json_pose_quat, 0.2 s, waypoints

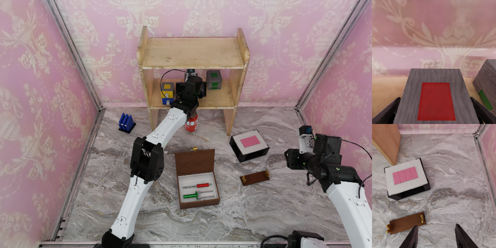R 298 -328 200, 71 0 -71, -1 -100 -1, 49. L 656 51 245, 97 0 -25, 0 -100 1, 88. Camera -119 70 883, 64 1 -77, 0 -100 -1
{"right": {"position": [0.298, -0.328, 0.200], "rotation": [0.002, -0.924, 0.004, -0.382], "gripper": 0.049}, "left": {"position": [0.656, 0.051, 0.245], "rotation": [0.006, 0.792, 0.005, 0.610], "gripper": 0.088}}

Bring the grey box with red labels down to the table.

{"right": {"position": [0.299, -0.328, 0.200], "rotation": [0.000, -0.924, 0.000, -0.382], "gripper": 0.050}, "left": {"position": [0.656, 0.050, 0.240], "rotation": [0.002, 0.796, 0.000, 0.606]}}
